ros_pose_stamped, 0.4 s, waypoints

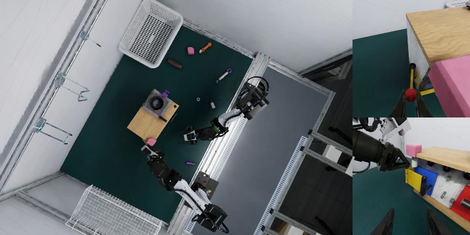R 243 84 139, 77 61 -18, 62 -78 0, 49. L 370 206 144, 80 -32 -51, -38 -93 -1, 15. Camera 286 43 1378, 2 -4 -100, -89 -46 0
right_pose: {position: {x: 0.2435, y: 0.0842, z: 0.1385}, orientation: {x: -0.725, y: -0.253, z: -0.605, w: 0.212}}
right_gripper: {position: 0.0494}
left_pose: {position: {x: 0.3696, y: 0.2064, z: 0.1440}, orientation: {x: 0.851, y: -0.169, z: 0.489, w: 0.089}}
left_gripper: {position: 0.0151}

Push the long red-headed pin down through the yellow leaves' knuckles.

right_pose: {position: {x: 0.2434, y: 0.0841, z: 0.1384}, orientation: {x: -0.724, y: -0.254, z: -0.605, w: 0.212}}
right_gripper: {position: 0.0502}
left_pose: {position: {x: 0.3695, y: 0.2060, z: 0.1363}, orientation: {x: 0.849, y: -0.168, z: 0.492, w: 0.090}}
left_gripper: {position: 0.0000}
